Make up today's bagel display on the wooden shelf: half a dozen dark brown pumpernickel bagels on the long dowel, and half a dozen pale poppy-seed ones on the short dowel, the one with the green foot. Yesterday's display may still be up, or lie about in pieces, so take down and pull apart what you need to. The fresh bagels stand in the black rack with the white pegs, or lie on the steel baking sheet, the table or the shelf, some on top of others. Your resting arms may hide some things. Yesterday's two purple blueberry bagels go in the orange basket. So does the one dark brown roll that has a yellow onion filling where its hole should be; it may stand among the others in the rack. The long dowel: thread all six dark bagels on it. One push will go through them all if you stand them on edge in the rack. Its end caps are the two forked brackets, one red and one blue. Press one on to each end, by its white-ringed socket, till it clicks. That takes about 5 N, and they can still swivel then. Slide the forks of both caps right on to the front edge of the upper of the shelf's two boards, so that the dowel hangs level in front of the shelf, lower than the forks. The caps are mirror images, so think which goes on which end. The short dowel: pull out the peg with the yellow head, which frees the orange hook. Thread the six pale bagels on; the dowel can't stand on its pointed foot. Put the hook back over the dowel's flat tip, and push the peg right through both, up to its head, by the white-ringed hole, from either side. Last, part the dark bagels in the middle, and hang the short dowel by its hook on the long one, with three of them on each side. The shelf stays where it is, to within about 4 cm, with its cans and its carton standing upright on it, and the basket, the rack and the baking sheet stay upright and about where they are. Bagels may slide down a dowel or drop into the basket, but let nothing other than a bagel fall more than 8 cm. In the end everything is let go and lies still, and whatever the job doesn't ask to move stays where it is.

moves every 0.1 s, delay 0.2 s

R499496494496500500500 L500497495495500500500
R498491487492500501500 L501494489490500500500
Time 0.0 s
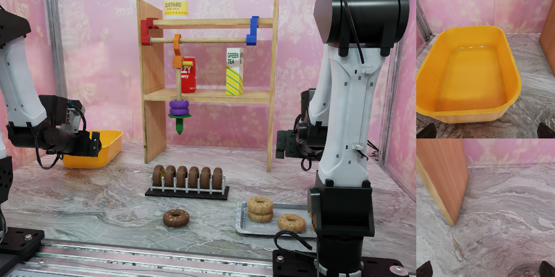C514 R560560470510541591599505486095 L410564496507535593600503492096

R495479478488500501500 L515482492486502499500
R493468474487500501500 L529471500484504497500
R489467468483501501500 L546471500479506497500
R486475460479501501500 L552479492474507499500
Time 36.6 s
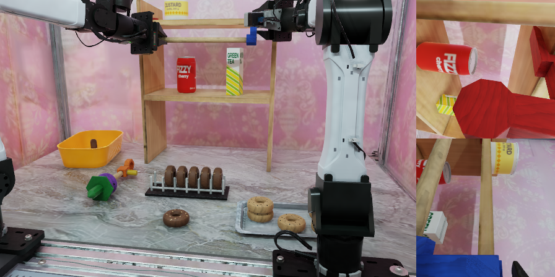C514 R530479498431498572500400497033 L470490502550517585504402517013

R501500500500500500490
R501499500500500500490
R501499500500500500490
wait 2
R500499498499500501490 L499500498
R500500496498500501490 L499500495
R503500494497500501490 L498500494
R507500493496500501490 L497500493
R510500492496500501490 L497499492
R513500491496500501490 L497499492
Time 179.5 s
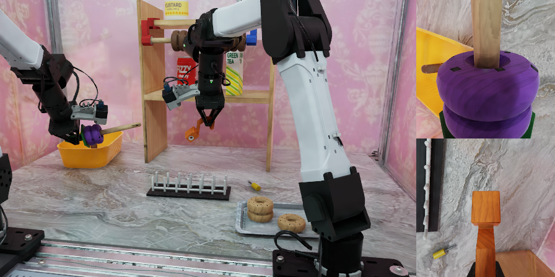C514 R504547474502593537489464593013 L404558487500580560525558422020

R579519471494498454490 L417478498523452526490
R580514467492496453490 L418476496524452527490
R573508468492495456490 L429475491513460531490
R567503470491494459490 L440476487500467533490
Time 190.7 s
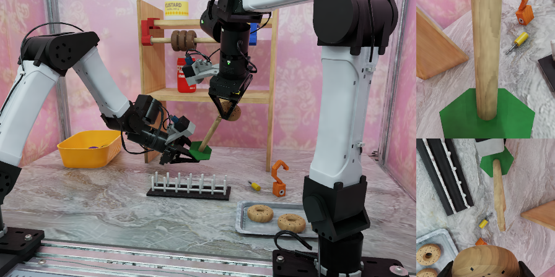C514 R511531452496590543540462583055 L495569485592539504482552417020

R490485509506502507490
R490486509506502507490
R492487508505501506490
R494491505504501504490
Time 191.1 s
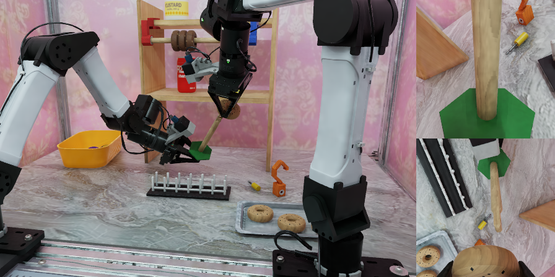C514 R511530453494589545542461582055 L495569485592539504482552417020

R496494503502500503490
R498497501
hold
hold
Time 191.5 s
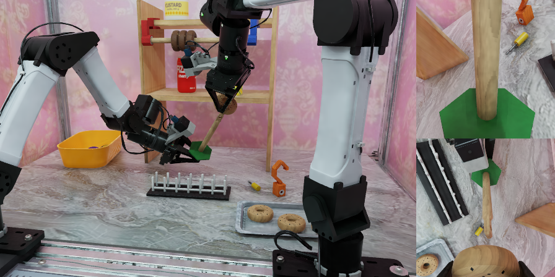C514 R509528455492587548544460580055 L495569485592539504482552417020

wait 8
R501505504
R502510509501500500490
R501514511
R500519511
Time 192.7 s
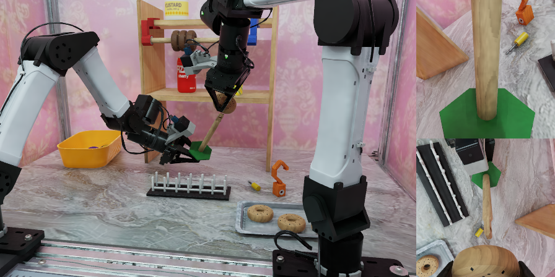C514 R509527456491587549545460580055 L495569485592539504482552417020

R499519506
R499516504497499498490
R500515502497499498490
R500515502497500498490
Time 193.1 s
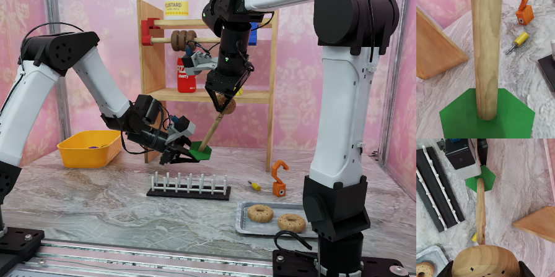C514 R509528458490585551546459579055 L495569485592539504482552417020

R501515502497500498490
R501515501497500498490
R501514500496500498490
R501511500497500498490
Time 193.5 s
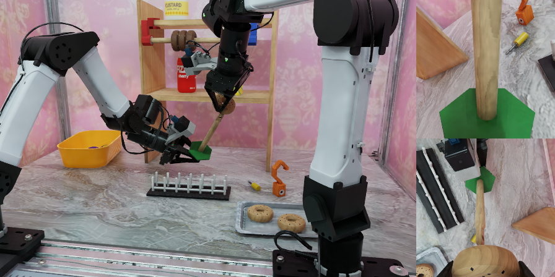C514 R509529458490586551546459579055 L495569485592539504482552417020

R500505500
hold
hold
hold
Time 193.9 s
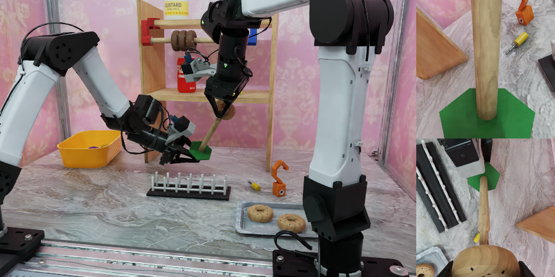C514 R509532458491587549545460580055 L495569485592539504482552417020

R500503501
R499505502
R497508505
R495509507
R493512510
R493512511
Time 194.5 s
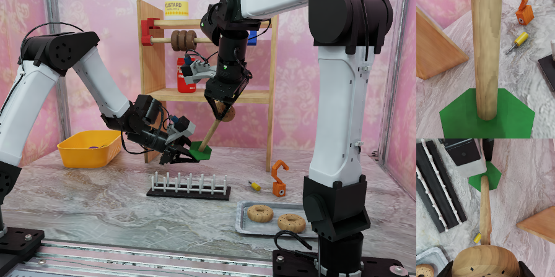C514 R508534459491587548545461580055 L495569485592539504482552417020

R493513510
R494509508
R495507506
R495506506
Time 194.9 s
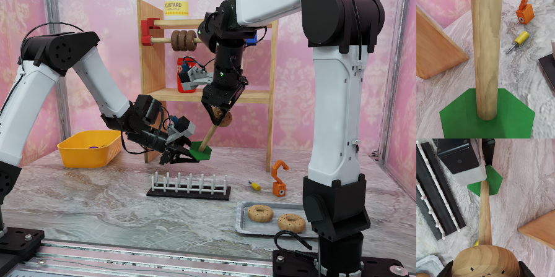C514 R507538462491587548545461580055 L494569485592539504482552417020

R495507506
R495508506
R495508506
R496506505
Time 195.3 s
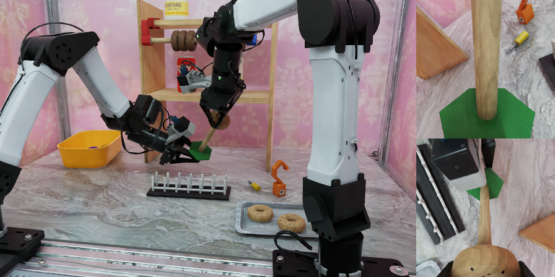C514 R506539464491587548545461580055 L494569485592540505482552417020

R497504503
R498502502
R498501501
hold
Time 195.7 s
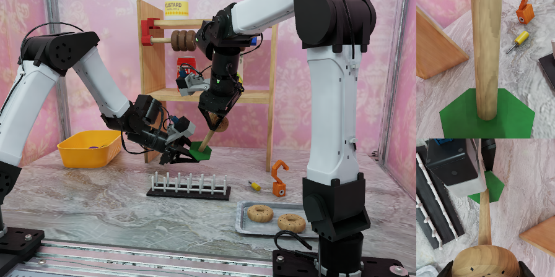C514 R505541464491587548545461580055 L494569485592539505482552417020

hold
hold
hold
hold
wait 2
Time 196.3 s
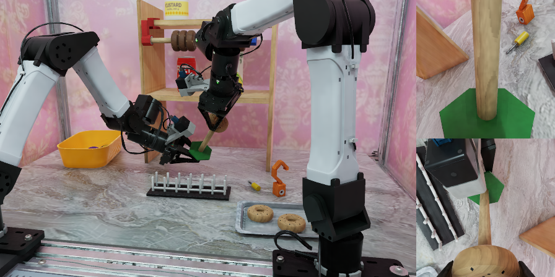C514 R505541465491587548545461580055 L494569485592539504482552417020

R501500500501500500520
R501500500501500500520
R501500500501500500514
R501498499
R500498499
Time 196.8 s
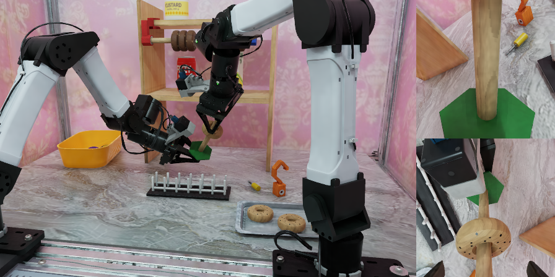C514 R505542465491587548545460580073 L495569484592539504481552417020

R500498499
R506490491499500500500
R511482482498500499500
R517475472497500499500
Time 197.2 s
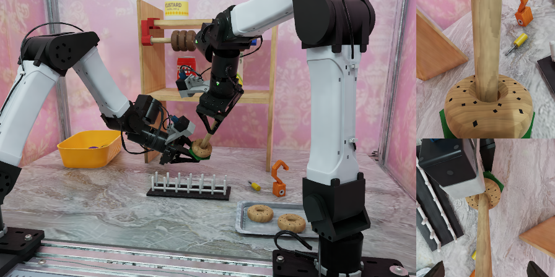C514 R505542465491587548545460580073 L495569484592539503481552417020

R519469466496501499500
R520493464490502497500
R518519463483503494500
R519545459476505491500
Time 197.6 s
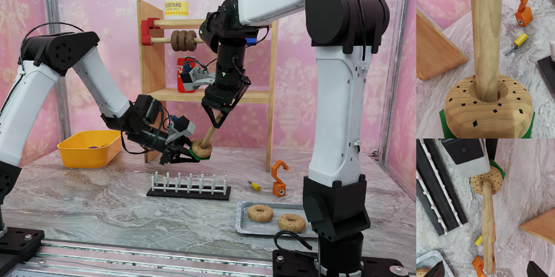C514 R510535457492588546545461581073 L495569484592539503481552417020

R520561453471506489500
R523565448468507487500
R524561445468508486500
R524550445470507487500
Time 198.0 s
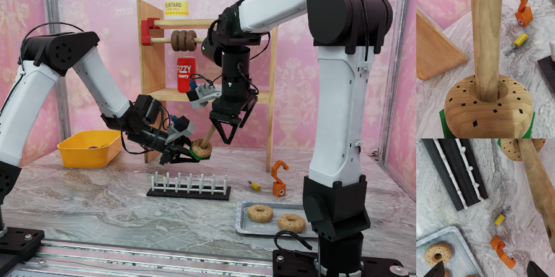C514 R516550446505597525545476586073 L495569485592539504481552417020

R522540447473507488500
R518529455477505490500
R514520462481504492500
R509511473487503495500
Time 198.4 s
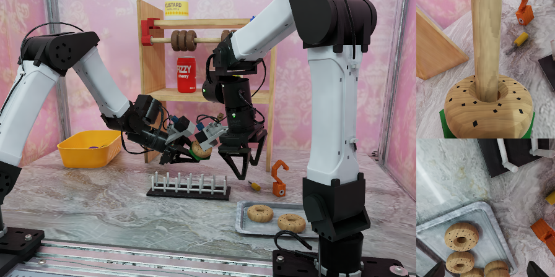C514 R523565433518598500548491587073 L495569485592539504481552417020

R505505480490503497500
R503501484493502498500
R502501486493502498500
R502501486493501498500
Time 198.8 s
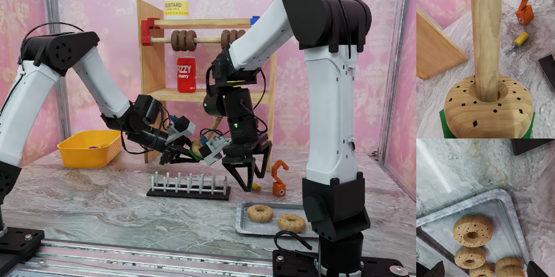C514 R525567429520598495549494587073 L495569485592539504482552417020

R503501486493501498500
R502500488494501498500
R502500491496501499500
R501500495
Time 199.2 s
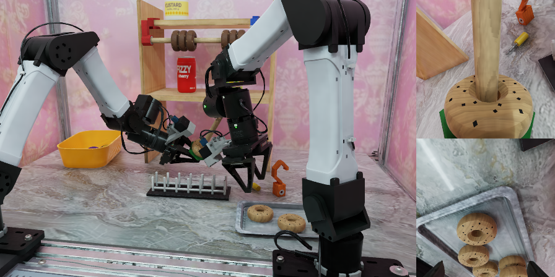C514 R525568427521597491550497587073 L495569485592539504482552417020

R501500498
hold
hold
hold
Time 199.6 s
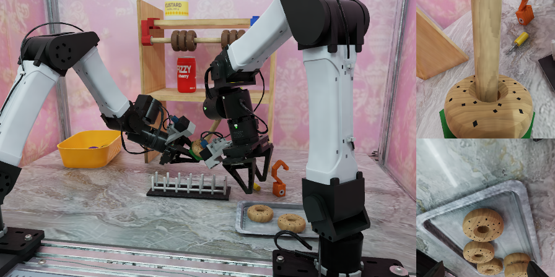C514 R525568426522597489550499586073 L495569485592539504482552417020

R500510502501497500496
R499519502501494499500
R501527502501493499500
R501529503502494500500
R502526505503495501500
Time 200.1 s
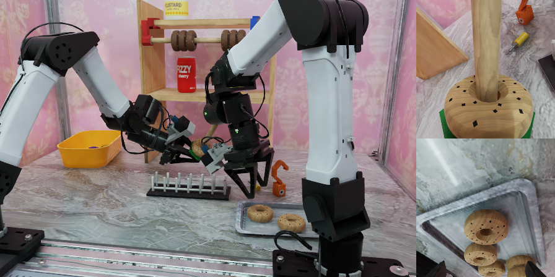C514 R526572423523596486549501587070 L495569485592539504482552417020

R503524506504496501500
R503519507504497501500
R503515507503497500500
R501508508503497500500
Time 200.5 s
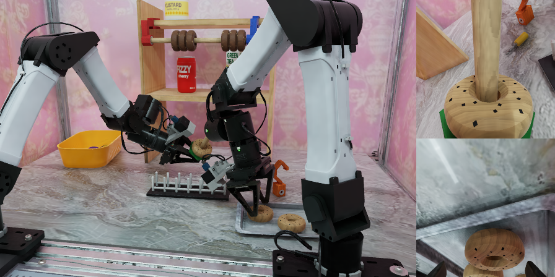C514 R527580421524596486547502588070 L495569485592539504482552417020

R501504509503498500500
R501502508503498500500
R502501507503498500500
R502501507502498500500
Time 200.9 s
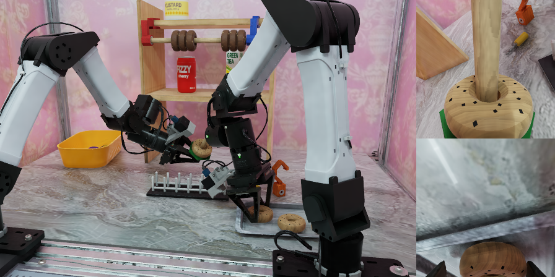C514 R527582421523596486546501589070 L495569485592539504482552417020

R502501506
R502500506
R501500504
R500500503
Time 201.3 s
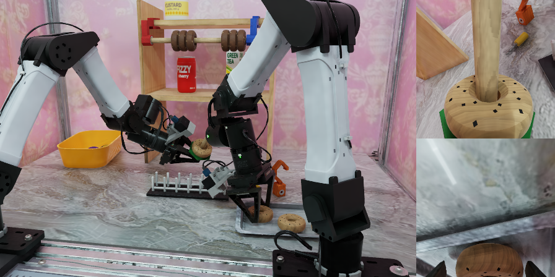C514 R527582422523596488545500589070 L495569485592539504482552417020

hold
hold
hold
hold
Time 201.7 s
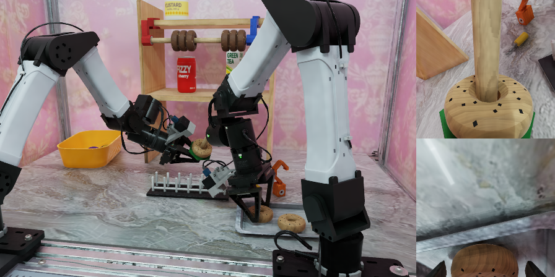C514 R528582423524596488544500590070 L495569485592539504482552417020

R500500501500500500473
R500500501500500500473
R499499501501500500486
R499499500501500500489
R499499501501500500489
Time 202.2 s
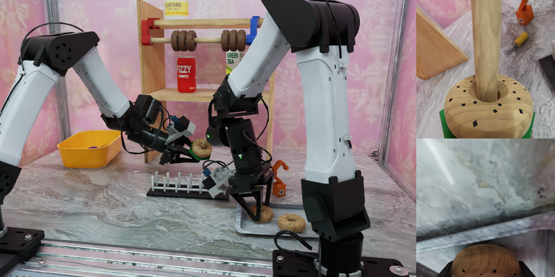C514 R528582423524596488544500590055 L495569485592539504482552417020

R499499501501500500489
R500487499500500500490
R501474498499500499490
R493460511505500504490
R485450524511500508490
R479443535517500513490
R477441540520500515490
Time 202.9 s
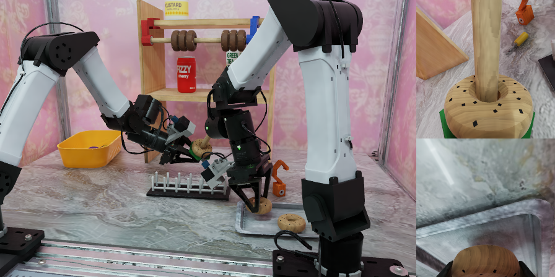C514 R525574427521598493544496590055 L495569485592539504482552417020

R478439539521500516490
R478435538521499516490
R480431534522498517490
R481427532523498517490
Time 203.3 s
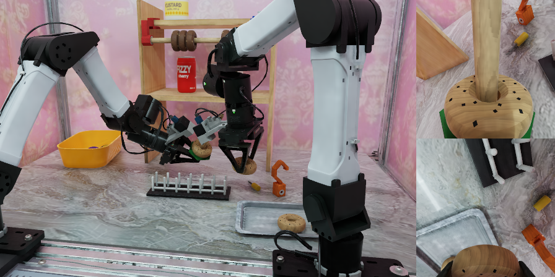C514 R518556442507598517546482587055 L495569485592539504482552417020

R484427528523498517490
R484427527523498516490
R484453525518498513490
R483477524513498510490
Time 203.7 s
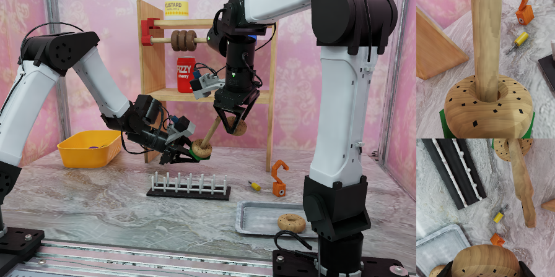C514 R514535451494592538549470582055 L495569485592539504482552417020

R485498520507499507490
R486506517504499505490
R489507513503499504490
R491504509502499503490
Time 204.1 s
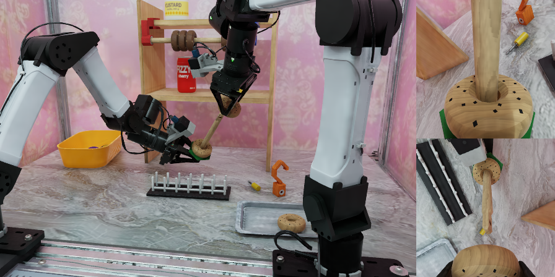C514 R511531456489589545550466580055 L495569485592539504482552417020

R492499506503499504490
R492497506503499504490
R493497506503499504490
R493498505503499504490
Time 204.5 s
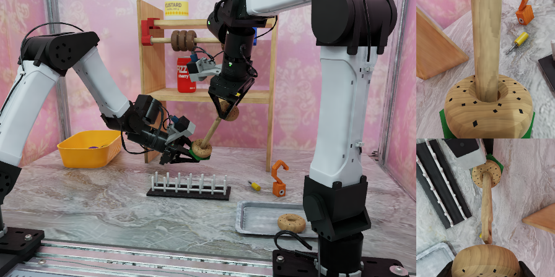C514 R511532457489589545550466580055 L495569485592539504482552417020

R494498504502499503490
R496499502
R498499501
hold
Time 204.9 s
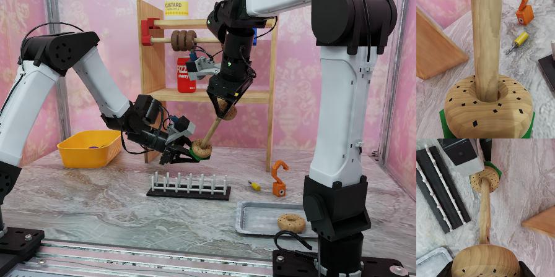C514 R510532458487588546550466579055 L495569485592539504482552417020

hold
hold
hold
R500502500
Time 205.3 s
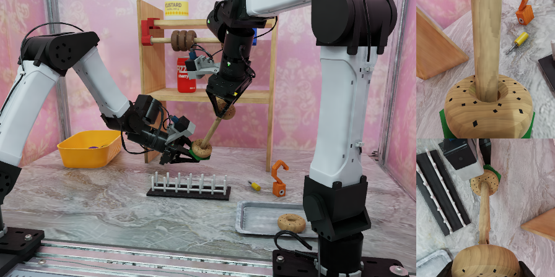C514 R509532458486587547550466579055 L495569485592539504482552417020

R500505501
R499507503
R498507504
R496509507
R495512509
R494515511
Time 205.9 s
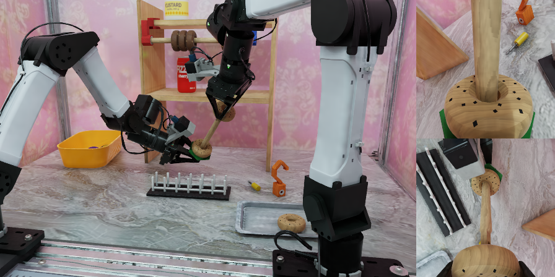C514 R509533459486587547550466579055 L495569485592539504482552417020

R493514511
R494513510
R496509507
R498508506
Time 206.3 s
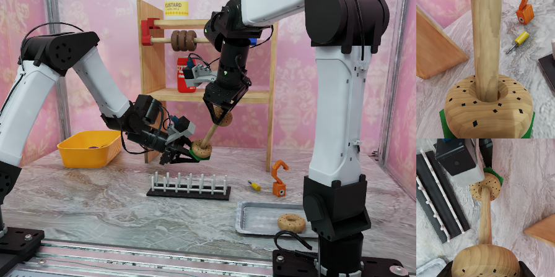C514 R507537462486587546550466580055 L494569485592539504482552417020

R498508506
R497509507
R497510507
R497509506
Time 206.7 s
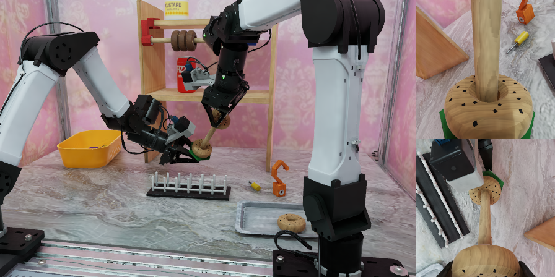C514 R506539463485587547550466579055 L494569485592539505482552417020

R499506504
R499504503
R500503502
R500503502
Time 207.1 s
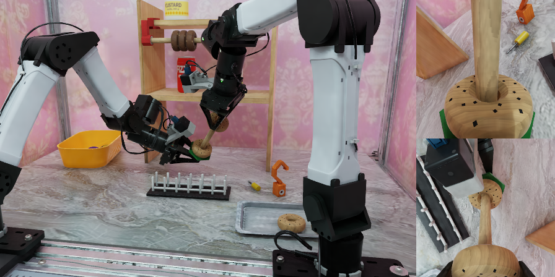C514 R506541464485587546550466580055 L494569485592539505482552417020

R500503502
R500503502
R500502501
hold
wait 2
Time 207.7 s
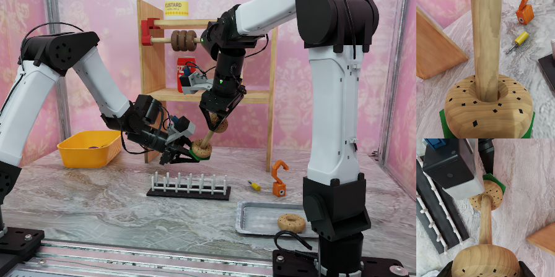C514 R505541465485587546550466580055 L495569485592539504481552417020

R501500500501501500520
R501500500501501500520
R501500500500501500514
hold
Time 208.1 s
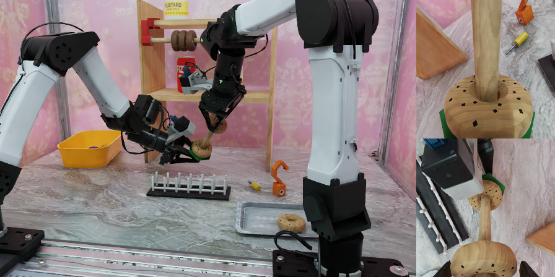C514 R505542465486587547550466579073 L495569485592539504481552417020

hold
hold
R505492491
R510484482498499499500
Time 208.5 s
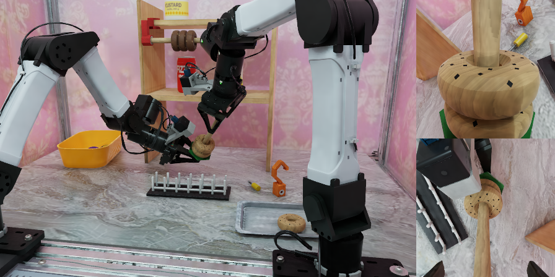C514 R506542465486587547551465579074 L495569484592539504481552417020

R516476473497501499500
R521469467496502500500
R527481460492508499500
R532497455487513498500
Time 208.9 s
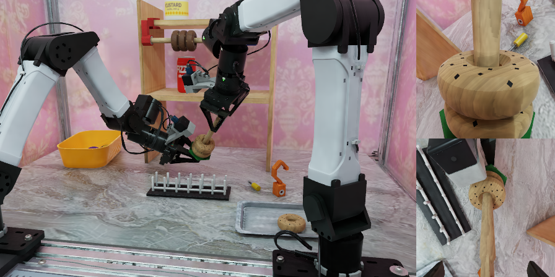C514 R509538459488589545551467580074 L495569484592539504481552417020

R536520449480518496500
R541538445475520493500
R543547443472522492500
R543546443473522492500
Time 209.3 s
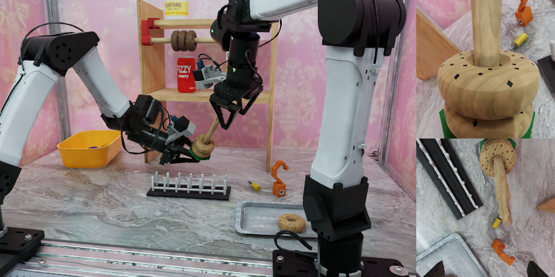C514 R517541446495595532561477576074 L495569484592539504481552417020

R541543444474523493500
R539541444475522493500
R535536448476520494500
R531533452478518495500
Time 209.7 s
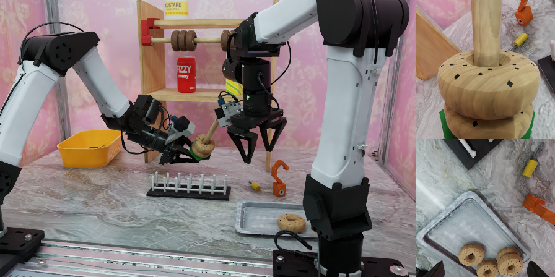C514 R530557431509599506575490565074 L495569485592539504481552417020

R524525461482514497500
R518521467484511497500
R510511477489507499500
R505505484492504500500
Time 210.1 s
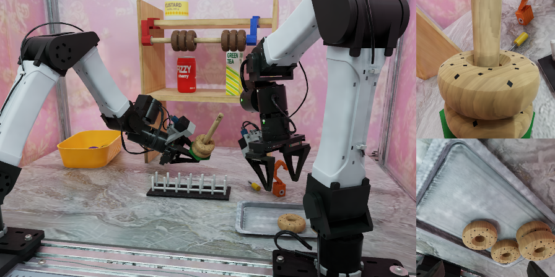C514 R539567420513598487585496553074 L495569485592539504481552417020

R502501489494502501500
R501500490495501501500
R501500490495501500500
R501500490495501500500
